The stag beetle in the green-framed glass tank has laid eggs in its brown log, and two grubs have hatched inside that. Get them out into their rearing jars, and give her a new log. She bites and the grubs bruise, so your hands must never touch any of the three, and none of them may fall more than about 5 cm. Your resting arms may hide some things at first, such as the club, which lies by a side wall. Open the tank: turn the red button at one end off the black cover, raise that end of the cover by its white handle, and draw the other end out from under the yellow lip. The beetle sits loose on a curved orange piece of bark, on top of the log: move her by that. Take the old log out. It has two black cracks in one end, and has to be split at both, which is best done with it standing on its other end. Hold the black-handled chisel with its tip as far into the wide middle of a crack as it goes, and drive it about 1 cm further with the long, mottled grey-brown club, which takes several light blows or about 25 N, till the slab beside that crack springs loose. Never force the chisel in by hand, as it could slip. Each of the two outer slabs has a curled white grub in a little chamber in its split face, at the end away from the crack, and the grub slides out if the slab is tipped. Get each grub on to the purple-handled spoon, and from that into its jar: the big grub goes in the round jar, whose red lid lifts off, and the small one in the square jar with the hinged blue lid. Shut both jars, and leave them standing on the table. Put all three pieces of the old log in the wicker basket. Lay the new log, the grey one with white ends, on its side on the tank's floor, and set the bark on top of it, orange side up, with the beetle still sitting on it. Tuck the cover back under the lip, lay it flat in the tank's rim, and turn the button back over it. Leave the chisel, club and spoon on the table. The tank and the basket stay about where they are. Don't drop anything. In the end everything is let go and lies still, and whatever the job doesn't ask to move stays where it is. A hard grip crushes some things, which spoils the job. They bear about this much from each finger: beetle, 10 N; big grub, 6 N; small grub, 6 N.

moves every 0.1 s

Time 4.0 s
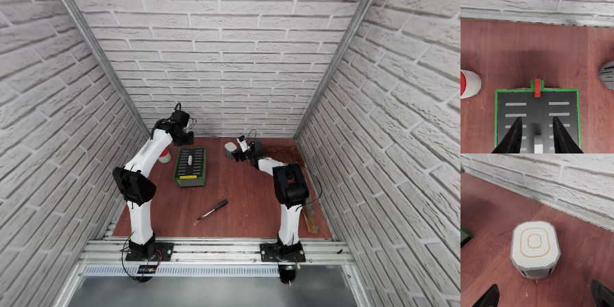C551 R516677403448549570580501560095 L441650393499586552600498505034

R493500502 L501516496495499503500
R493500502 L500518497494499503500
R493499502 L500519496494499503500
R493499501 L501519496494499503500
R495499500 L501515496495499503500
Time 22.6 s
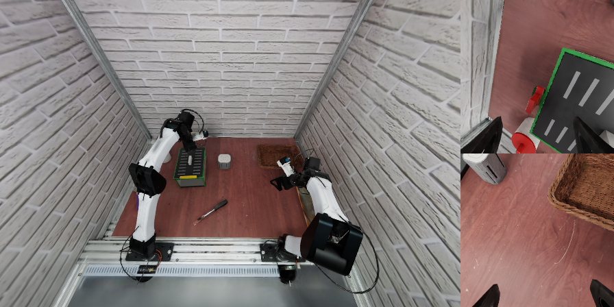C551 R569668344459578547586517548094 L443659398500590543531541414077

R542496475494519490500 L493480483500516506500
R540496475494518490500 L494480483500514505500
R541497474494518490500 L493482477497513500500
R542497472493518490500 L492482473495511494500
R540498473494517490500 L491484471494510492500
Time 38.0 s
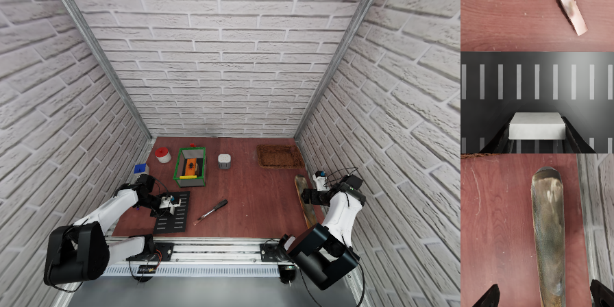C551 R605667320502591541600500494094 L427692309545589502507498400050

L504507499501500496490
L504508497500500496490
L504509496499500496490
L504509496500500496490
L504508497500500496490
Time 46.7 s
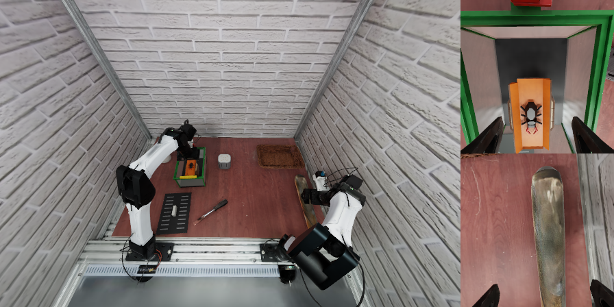C551 R605667320502591541600501494094 L445668374501597523600498505075

L494516510503499503500
L493516508502499504500
L493517507501499504500
L492516506501499504500
L492517506501499504500
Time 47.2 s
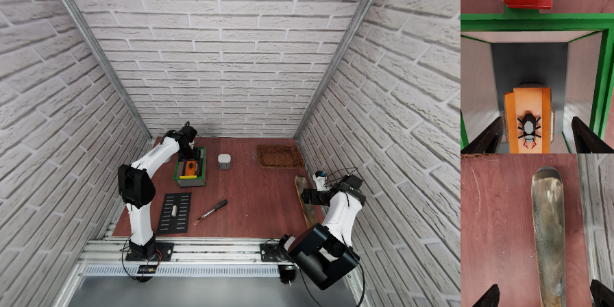C551 R605667320502591541600501494094 L446672375501597524600498505075

L492517505500499504500
L492517506500499503500
L492516506501499503500
L492514504500499504500
L492511503500500503500
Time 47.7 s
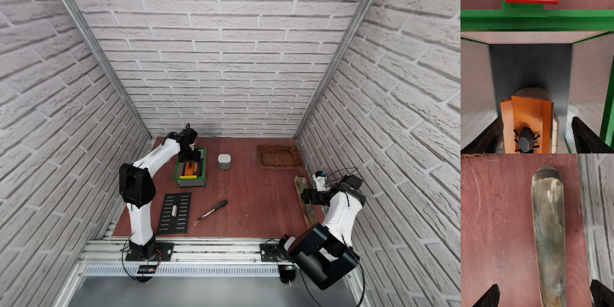C551 R605667320502591541600501494094 L445675376500597525600498505075

L494508503500500503500
L494508503
L494508502500500503500
L494508502500500503500
L494508502500499503500
L493508502500499503500
L493508502499499503500
L493508502499499503500
L493508501499499503500
L494508501500499503500
L494508501500499503500
L494508501500499503500
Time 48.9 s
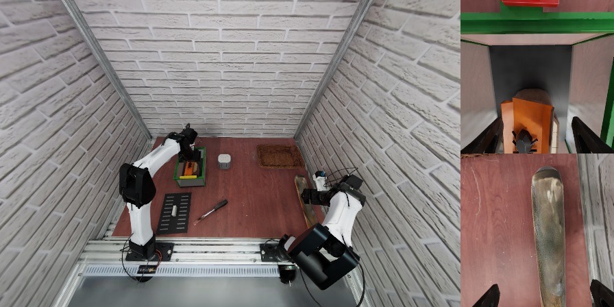C551 R605667320502591541600501494094 L445675376500597525600498505075

L494507501
L494507501
L494506501
L495505500
L496504500
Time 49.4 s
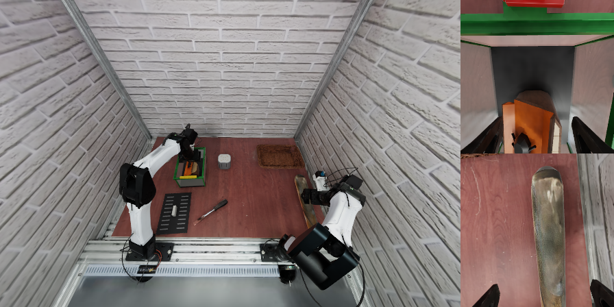C551 R605667320502591541600501494094 L445676377499597526600500506075

L496504500
L497504500
L497504500
L497503500
L497501500
L497500500
L497499500
L497498500
L497496500
L497495500
L497494500
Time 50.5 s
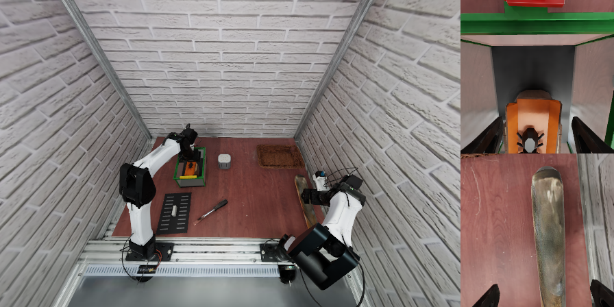C551 R605667320502591541600501494094 L445675377499597526600500506075

L498494500
L498494500
L498493501
L498493501
L498493501
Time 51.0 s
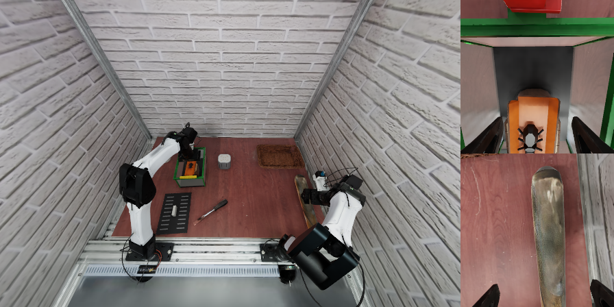C551 R605667320502591541600501494094 L445674377499597526600500506075

L498494500
L498495500
L498496500
L498497500
L498498501
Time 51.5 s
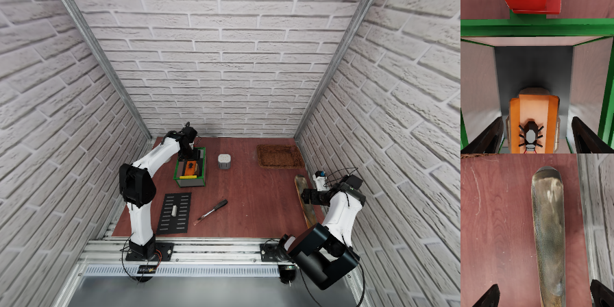C551 R605667320502591541600501494094 L445673377499597525600500506075

L499498501
hold
hold
hold
hold
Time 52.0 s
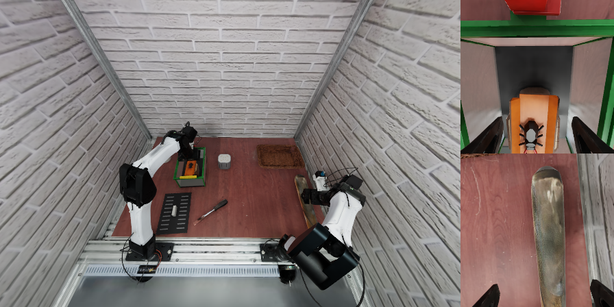C551 R605667320502591541600501494094 L445673377499597525600500506075

hold
hold
hold
hold
L499502500500503500512
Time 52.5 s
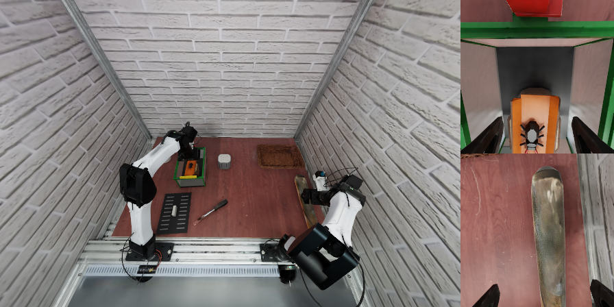C551 R605667320502591541600501494094 L444672377498597525600501506077

L497504500500505500512
L497507500499504500507
L497510501500503499500
L499511500
L500513499
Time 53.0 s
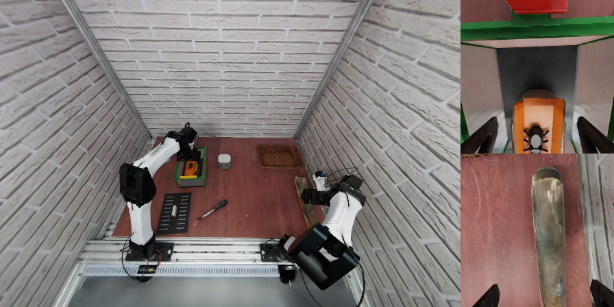C551 R605667320502591541600501494094 L443675377497597525600502503086

L501511500
L501510500
L501507500
L501503500
L501501501
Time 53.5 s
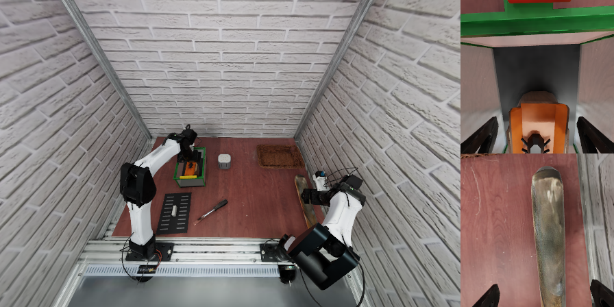C551 R605667320502591541600501494094 L443677377497597525600502502086

hold
hold
hold
L501501499500501499495
L501501499500501499495
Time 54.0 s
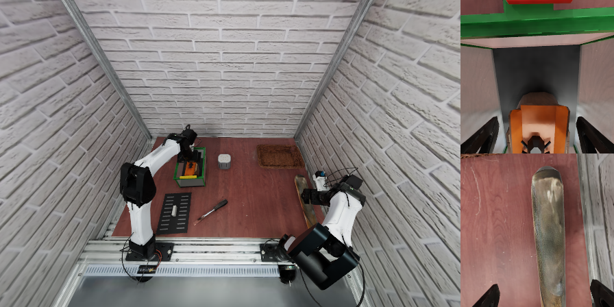C551 R605667320502591541600501494094 L443678377498597525600502502084

L501499499500501499490
L501499499500501499490
L501499499500501499490
L501499499500501499490
L501499499500500499490
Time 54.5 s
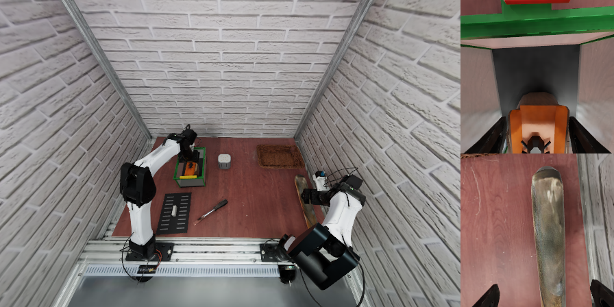C551 R605667320502591541600501494094 L443678377498597525600502501065

L501499499500500499490
L501499499500500499490
L501499499500500499490
L501499499500500499490
L500499499500500499490
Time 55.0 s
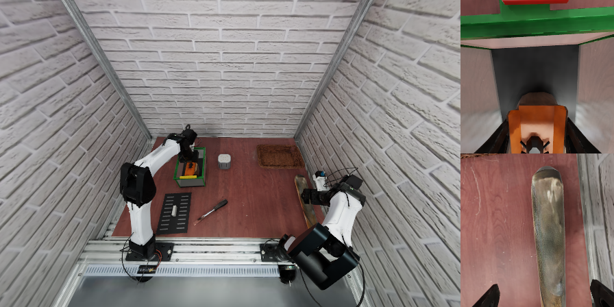C551 R605667320502591541600501494094 L443678377498597525600501501055

L500500499500500499495
L500499499500500499495
L500499499500500499495
L500499499500500499505
L500495499
L500490499
L500481499
L500471499
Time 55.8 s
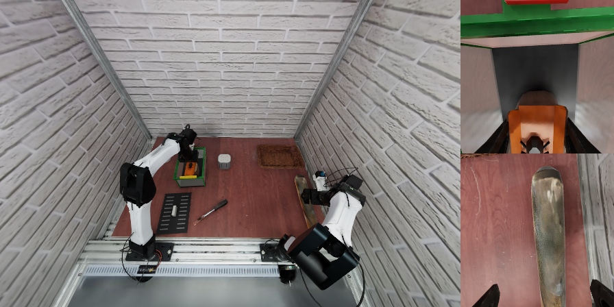C551 R605667320502591541600501494094 L443676377499597525600501501055

L500462500
L500461498
L499464495
L499469493496500501500
L498483491495500502500
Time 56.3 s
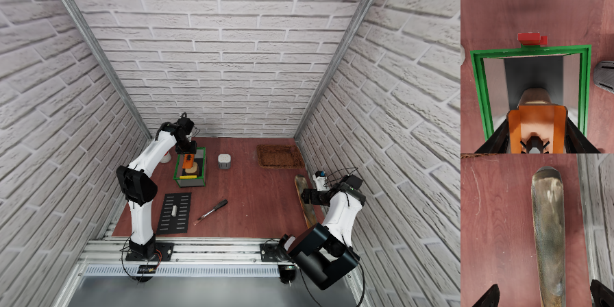C551 R605667320502591541600501494094 L444659380500595530600499501055

L498496490494500502500
L498504490494500502500
L499504494496500501500
L501502498
L501499499
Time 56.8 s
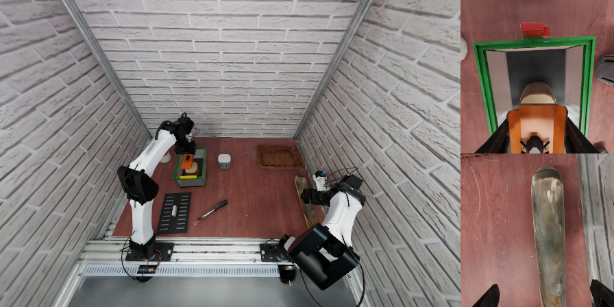C551 R605667320502591541600501494094 L443659377499597526600501501055

hold
L487499495
L473498490
L473497490
L469486490503501499500
L469479492506502498500
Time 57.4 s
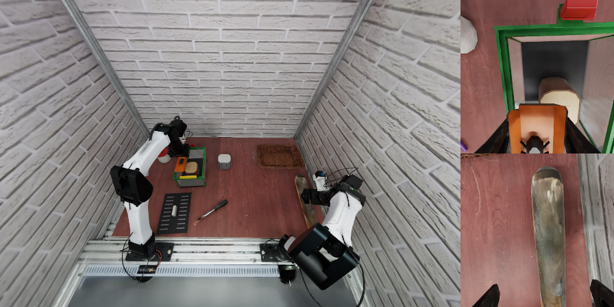C551 R605667320502591541600501494094 L433663374497598520600502503055

L477481492506502498500
L473483491505502499500
L471485491505502499500
L478488492504503499500
L472487491504502499500
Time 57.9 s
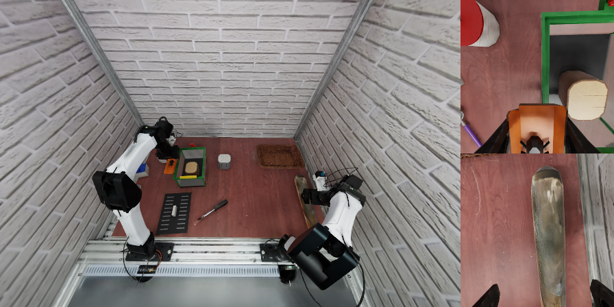C551 R605667320502591541600501494094 L420661370498598521600502504055

L470486491505503499500
L477487491504503499500
L473486490504503499500
L471486490505503499500
L478489491504503499500
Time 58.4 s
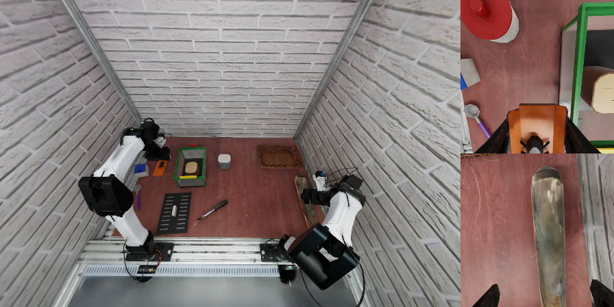C551 R605667320502591541600501494094 L408660366499598522600500504055

L474492490504503500500
L472497491504503500500
L477510491504503499500
L482520494504503500500
L494527500505503500500
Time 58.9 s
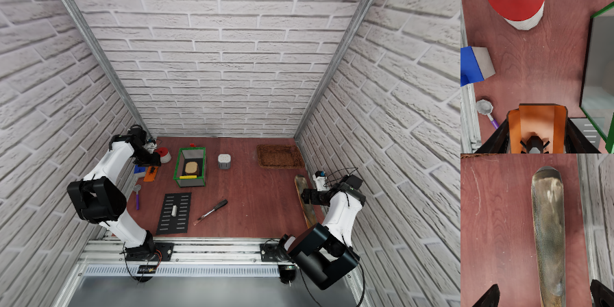C551 R605667320502591541600501494094 L396667360499598520600500505055

L500529506506504500500
L502528509508503500500
L503527511508502500500
L503527512508502500500
L503526513508501500500
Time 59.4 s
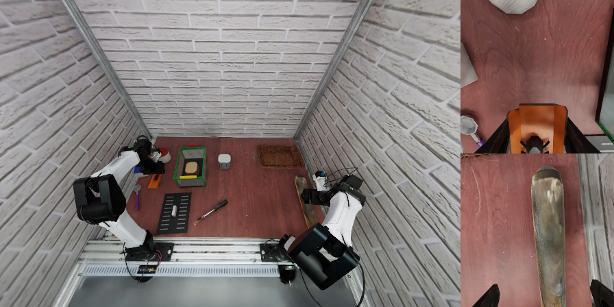C551 R605667320502591541600501494094 L397683359499598520600500503055

L502517513507501500500
L503518511506501500500
L503519511505501499500
L503523507503501499500
L503521506
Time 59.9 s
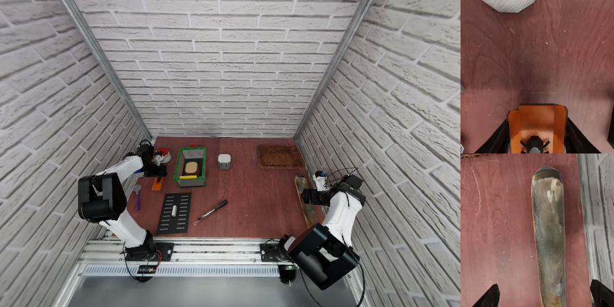C551 R605667320502591541600501494094 L397690360499597524600501503055

L503517506
L503510506503501499500
L503509505
L503509504
L503510503
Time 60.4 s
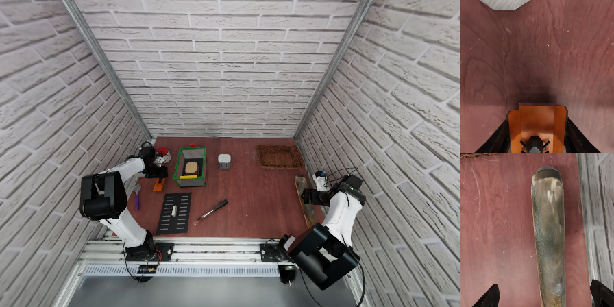C551 R605667320502591541600501494094 L397695361499597526600501503055

L503511503
L503511502
L503511502
L503508502
L503506502
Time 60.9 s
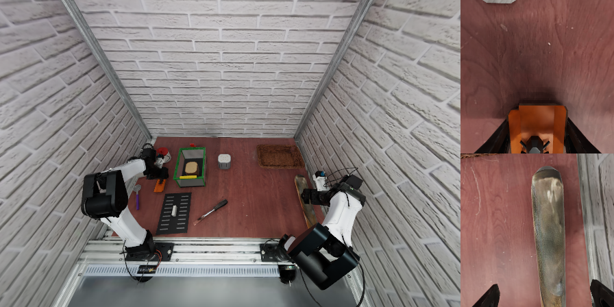C551 R605667320502591541600501494094 L397698361499597526600501503055

L503504502
L503503502
L503503501
L503503500
L503503500
L503503500
L503503500
L503503500
L503503500
L503503500
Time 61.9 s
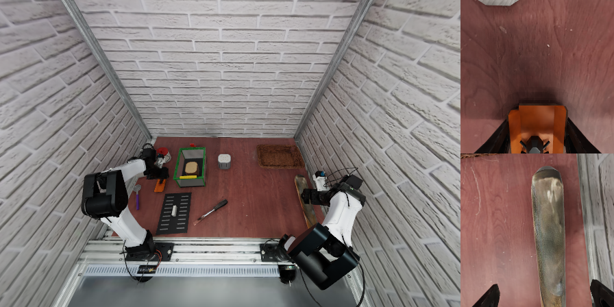C551 R605667320502591541600501494094 L397698361499596526600500502055

L502503500
L501502501
hold
hold
hold
hold
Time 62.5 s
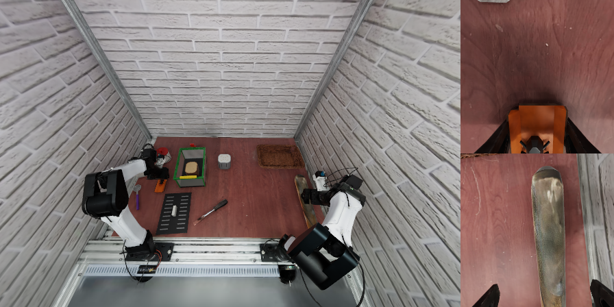C551 R605667320502591541600501494094 L397699361500597526600500502055

L500499500500500500539
L500500500500500500539
L500498500500500500524
L500496500
L500488500
L500480500
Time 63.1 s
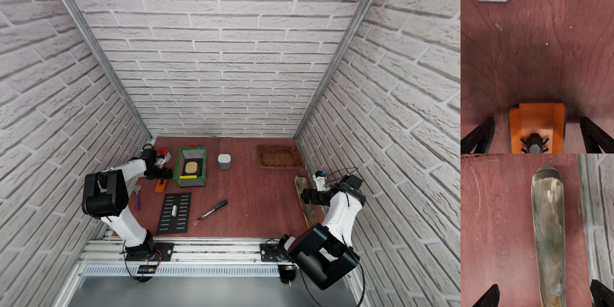C551 R605667320502591541600501494094 L397699361500597526600499502093

L500461501
L500444503
L503429502
L507422498
L513422493499499499500
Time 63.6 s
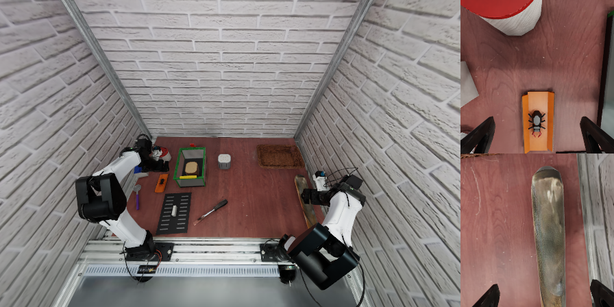C551 R605667320502591541600501494094 L397680365500596528600500502093

L518424490497499498500
L531432488495499497500
L540440485494498496500
L546461483492497496500
L547480484491496496500
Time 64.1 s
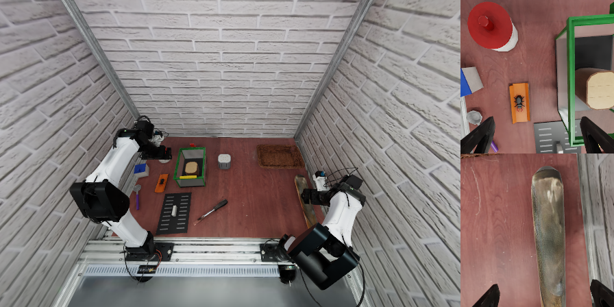C551 R605667320502591541600501494094 L411655366504595530600497499093

L543494486491495496500
L541500490492495497500
L541498494494495497500
L541496497496495497500
L541501497495495498500
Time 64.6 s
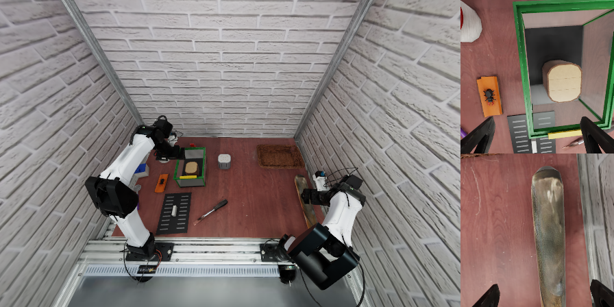C551 R605667320502591541600501494094 L430655365508597522600492499093

L538506497494494499500
L534509497493494500500
L524506497494495500500
L515508497494495501500
L508508496494495502500
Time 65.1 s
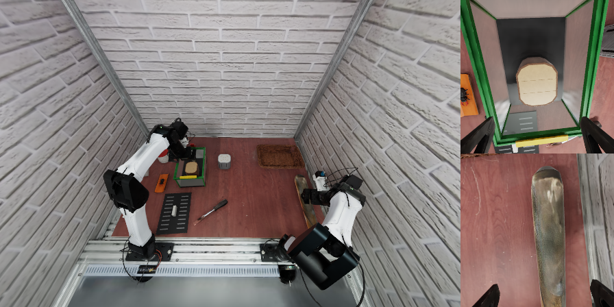C551 R605667320502591541600501494094 L442660365509599515600491502093

L506510497494496502500
L506509496494497502500
L505507496495498502500
L503504496496498502500
L501503496497498502500
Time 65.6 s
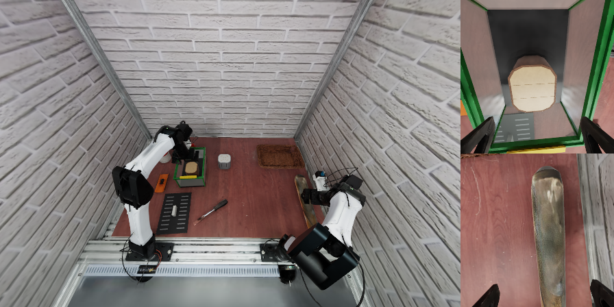C551 R605667320502591541600501494094 L444665365507599509600492504093

L500504496497498502500
L499505497497498502500
L499505496497499502500
L499503496497499502500
L499501496498499502500
